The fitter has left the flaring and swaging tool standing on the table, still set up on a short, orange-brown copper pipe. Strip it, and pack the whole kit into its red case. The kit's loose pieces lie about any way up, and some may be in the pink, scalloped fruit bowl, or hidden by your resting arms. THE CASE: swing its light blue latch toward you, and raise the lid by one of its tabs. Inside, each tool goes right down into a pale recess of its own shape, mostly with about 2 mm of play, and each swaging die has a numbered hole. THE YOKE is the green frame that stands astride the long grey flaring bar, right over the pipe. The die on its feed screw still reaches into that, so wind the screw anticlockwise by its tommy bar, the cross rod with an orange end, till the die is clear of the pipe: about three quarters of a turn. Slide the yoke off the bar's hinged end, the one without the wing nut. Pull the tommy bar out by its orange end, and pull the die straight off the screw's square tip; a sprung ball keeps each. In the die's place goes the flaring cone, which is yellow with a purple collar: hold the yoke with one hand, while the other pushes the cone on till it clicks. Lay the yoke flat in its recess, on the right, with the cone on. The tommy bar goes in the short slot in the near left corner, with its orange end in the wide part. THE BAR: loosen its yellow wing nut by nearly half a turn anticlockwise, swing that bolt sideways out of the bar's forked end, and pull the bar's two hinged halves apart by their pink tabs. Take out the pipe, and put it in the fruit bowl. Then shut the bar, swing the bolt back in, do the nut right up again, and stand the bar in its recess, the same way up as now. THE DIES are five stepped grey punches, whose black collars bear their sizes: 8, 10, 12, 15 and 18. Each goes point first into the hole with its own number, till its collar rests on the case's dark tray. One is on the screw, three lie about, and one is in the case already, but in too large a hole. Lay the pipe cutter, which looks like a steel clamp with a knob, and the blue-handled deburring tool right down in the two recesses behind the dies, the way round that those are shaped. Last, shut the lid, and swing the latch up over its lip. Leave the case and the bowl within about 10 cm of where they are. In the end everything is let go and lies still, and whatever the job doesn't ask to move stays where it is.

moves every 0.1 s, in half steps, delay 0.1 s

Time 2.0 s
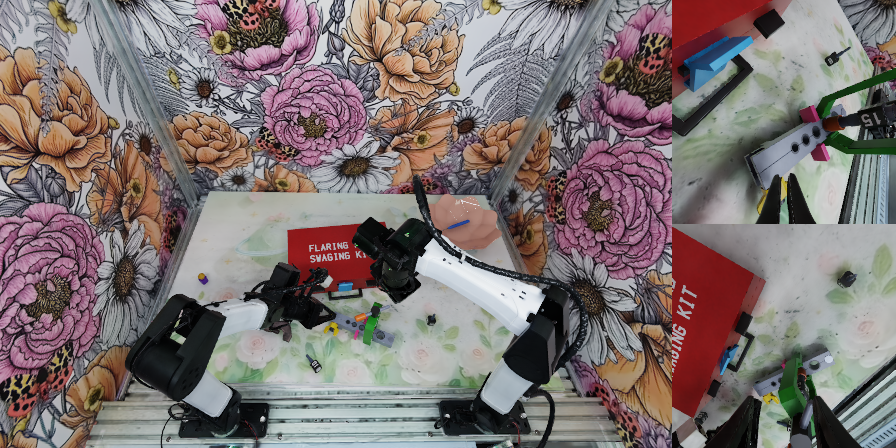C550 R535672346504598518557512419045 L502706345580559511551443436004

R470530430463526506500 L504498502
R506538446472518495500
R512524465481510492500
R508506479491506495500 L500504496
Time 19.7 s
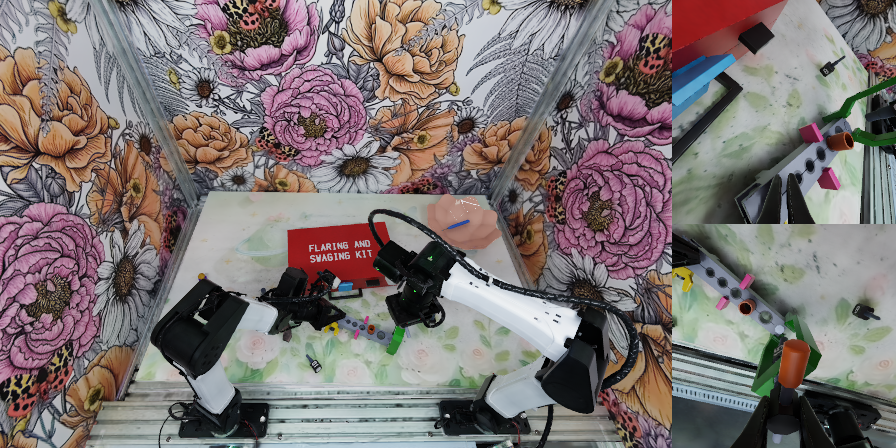C550 R545679328499600500595501531022 L509710347585551513545444430004

R521494490497500492490 L481536488486494515500
R509494495 L481536488486494515500
R500492502 L481536488488494515500
R493494505 L483536490488494513500
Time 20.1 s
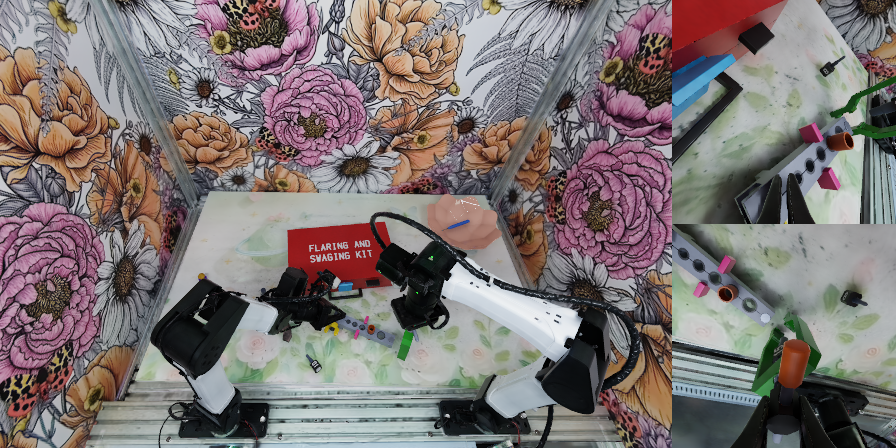C550 R549679326505600497595496532022 L509710347585551513545444430004

R491494505504500504490 L483536490488494513500
R491494505504500504490 L483536490488494513500
R491496505504500504490 L481536488486494515500
R491496507 L481536488486494515500
R489496507 L481536488486494515500
R491496507 L483536490488494513500
R491498507 L483536490488494513500
R491498507 L483536490488494513500
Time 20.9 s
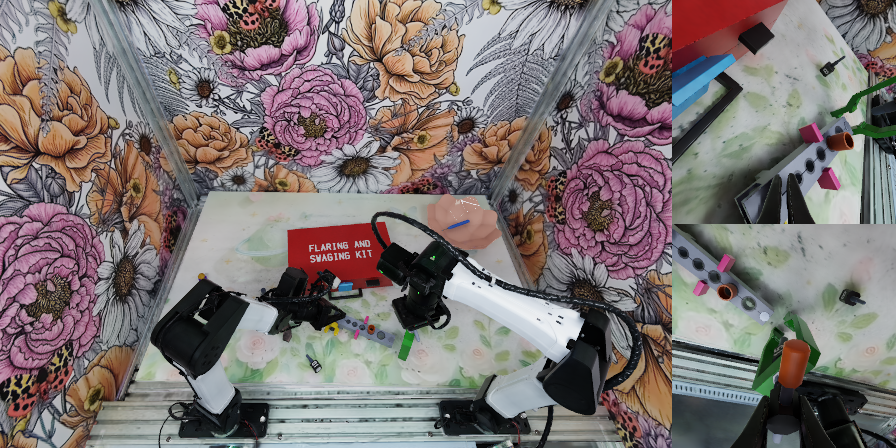C550 R549679326505600498595496532022 L509710347585551513545444430004

R491498505 L481536488486494515500
R491498505 L481536488486494515500
R493498505 L481536488488494515500
R496500504 L483536490488494513500
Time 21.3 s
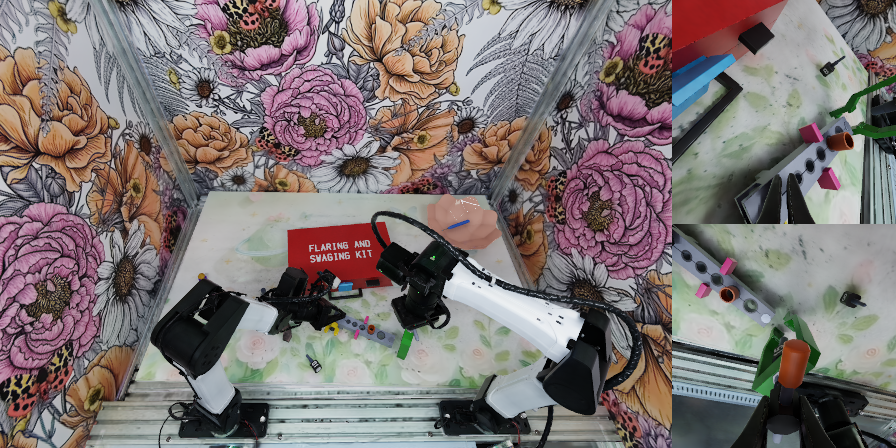C550 R548679327504600498595496532022 L509710347585551513545444430004

L483536490488494513500
L483536490488494513500
L481536488486494515500
L481536488486494515500
R507490495 L467532474480496518500
R513480491 L452526462473498521500
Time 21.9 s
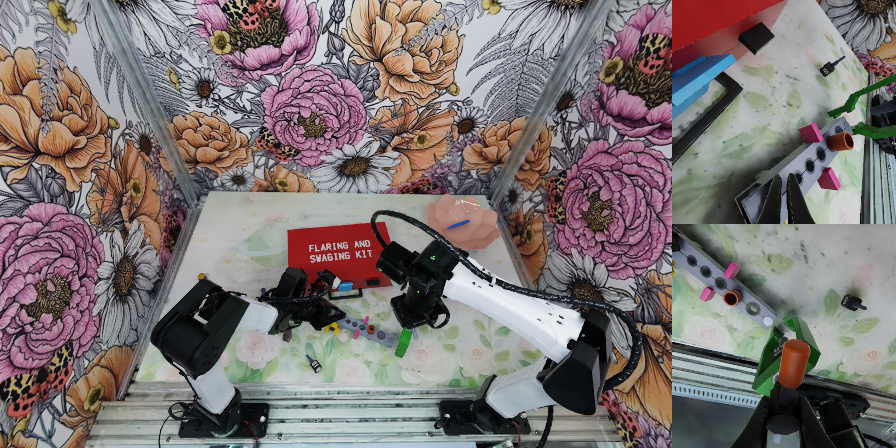C550 R548679327503600499595497532022 L509710347585551513545444430004

R515462490500500502490 L423510467471486529500
R518446486502500504490 L404492477470476535500
R517434490505500507490 L425468502471460547540
R515432492507500509490 L461444522474452555540
